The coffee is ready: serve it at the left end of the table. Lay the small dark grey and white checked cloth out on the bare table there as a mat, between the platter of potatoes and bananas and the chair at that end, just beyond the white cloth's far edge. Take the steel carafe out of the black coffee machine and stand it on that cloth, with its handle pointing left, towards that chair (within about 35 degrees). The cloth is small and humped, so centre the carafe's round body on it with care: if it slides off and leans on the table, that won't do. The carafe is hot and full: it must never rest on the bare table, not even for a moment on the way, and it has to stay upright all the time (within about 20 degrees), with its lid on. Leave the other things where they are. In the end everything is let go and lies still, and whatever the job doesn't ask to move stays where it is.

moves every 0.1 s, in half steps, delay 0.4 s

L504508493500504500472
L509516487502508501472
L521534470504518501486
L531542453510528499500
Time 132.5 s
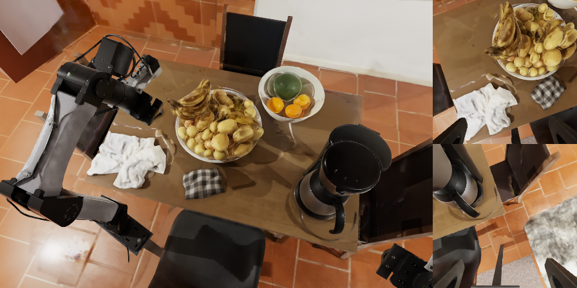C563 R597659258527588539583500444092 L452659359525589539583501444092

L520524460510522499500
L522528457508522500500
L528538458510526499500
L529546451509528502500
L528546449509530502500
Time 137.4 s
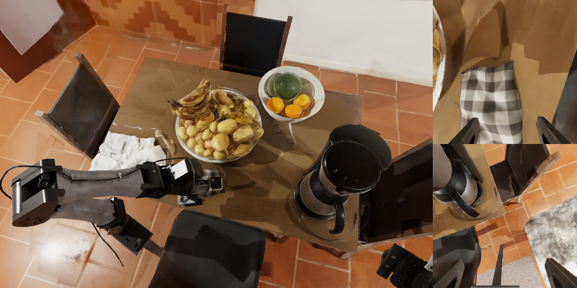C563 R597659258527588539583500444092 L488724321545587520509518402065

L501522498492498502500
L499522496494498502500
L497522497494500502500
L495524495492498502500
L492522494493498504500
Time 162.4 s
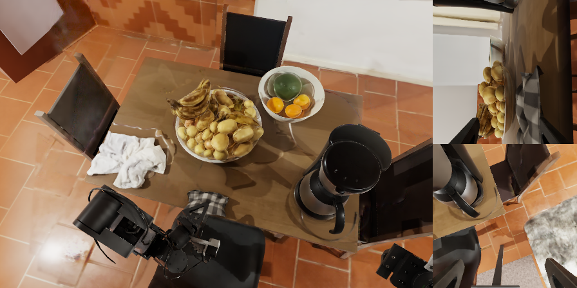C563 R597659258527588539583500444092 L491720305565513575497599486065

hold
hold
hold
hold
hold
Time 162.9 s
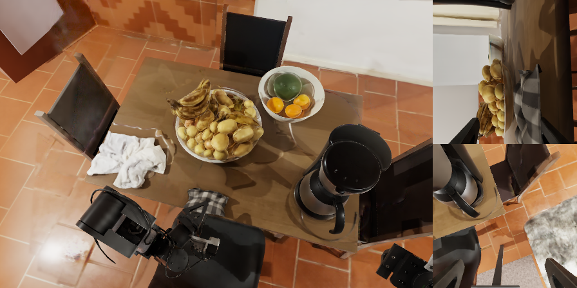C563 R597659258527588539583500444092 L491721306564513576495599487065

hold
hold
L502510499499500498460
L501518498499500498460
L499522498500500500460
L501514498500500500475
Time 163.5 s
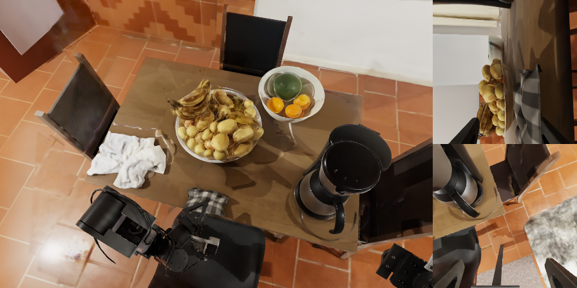C563 R597659258527588539583500444092 L491721306563513576494599488065

L505510495497500497489
L505512495497500497492
L507514494497500495492
L510508491496502493492
L510508491497502495492
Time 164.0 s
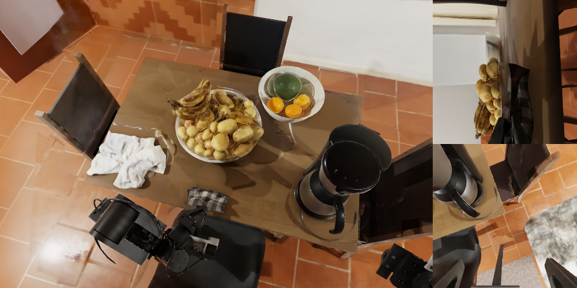C563 R597659258527588539583500444092 L490725307563513577493599489010

L510510489
L512508489
L512506489
L512506489496506499492
L512506489496506499492
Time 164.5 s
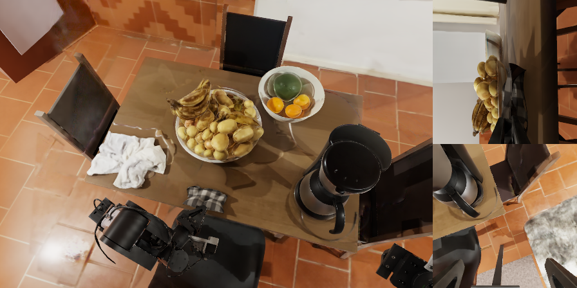C563 R597659258527588539583500444092 L489726307562512578495599489010

L512506489496506501492
L512506489496506501492
L512506489496506501492
L510504491
L508504492
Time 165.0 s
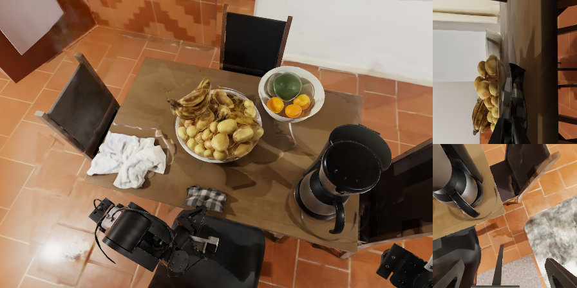C563 R597659258527588539583500444092 L489727307561511578496599489010

L505504495
hold
L498496501
L497496503
L497494503
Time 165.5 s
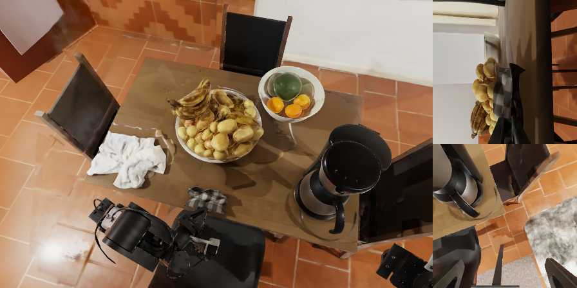C563 R597659258527588539583500444092 L491728306563514576494599487010

L497494503
L497494503
L497494503
L497496503
L497496503
L498496501
hold
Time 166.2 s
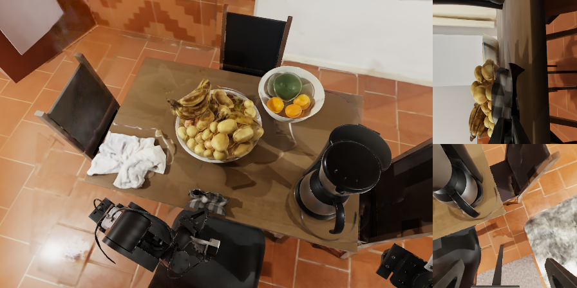C563 R597659258527588539583500444092 L491728306564514576494599487010

hold
hold
hold
hold
hold
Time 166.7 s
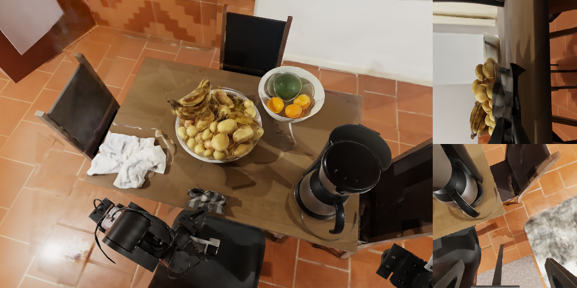C563 R597659258527588539583500444092 L491728306563513577495599487010

hold
L502496501494500500492
L501492502488500501492
L504484501473500501492
L508480500458500497492
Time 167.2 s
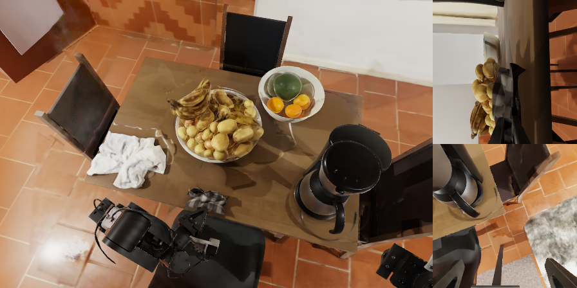C563 R597659258527588539583500444092 L490728306563513577495599488010

L516476498444500492492
L518478497438498491492
L517482495437500496492
L517480494437500498492
L517474495440500501492
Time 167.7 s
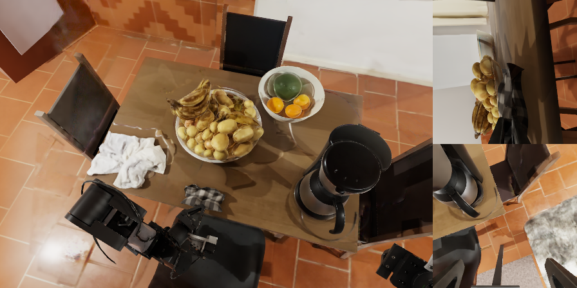C563 R597659258527588539583500444092 L488724308560526576485597480010

L516468498441500505492
L516460500442500507492
L516456500442502507492
L516454498444502506492
L515454496444504508492
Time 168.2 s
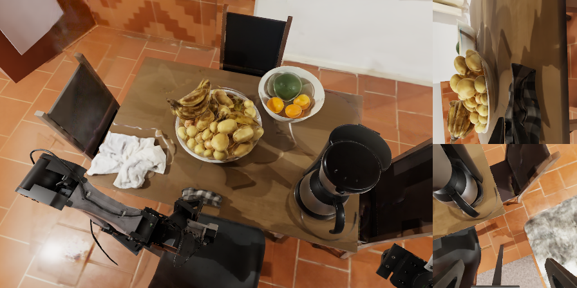C563 R597659258527588539583500444092 L487717312554552566483584449010

L514450505446504508492
L512444515450502507492
L508436537458498507492
L504432555464494505492
L507448550472496505492
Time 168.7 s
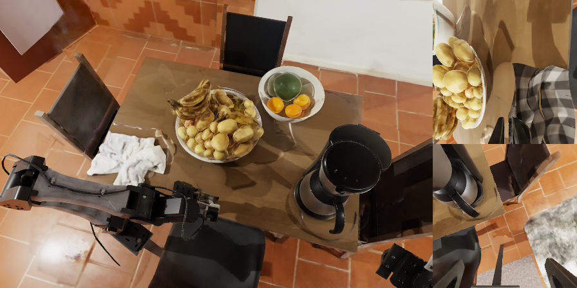C563 R597659258527588539583500444092 L485708316543575550482562423010

L510464537478502504492
L516484512484508502492
L517494502490510501492
L515498496494510500492
L514498498494508500492
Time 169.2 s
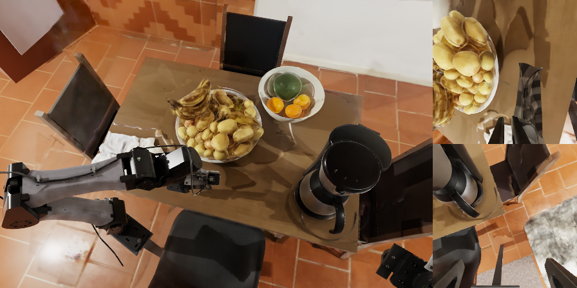C563 R597659258527588539583500444092 L482696328533586539490545411010

L512498499496506499492
L513498501496506499492
L510500499496506499492
L508500500
L506498498
